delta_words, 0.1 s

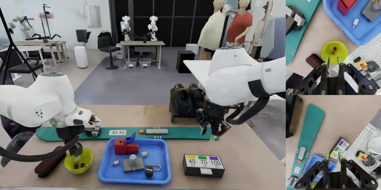R 260 438 480, 0 100 1, 52 0 -85, 32. L -272 511 445, 0 100 -2, 73 -1 -68, 32. Camera 590, 0 47 88, 100 0 0

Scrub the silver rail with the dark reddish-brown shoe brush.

R right 0 tipaway 0 close 1 L left 46 up 15 away 8 tipnear 5 ccw 11 tipleft 3 open 39
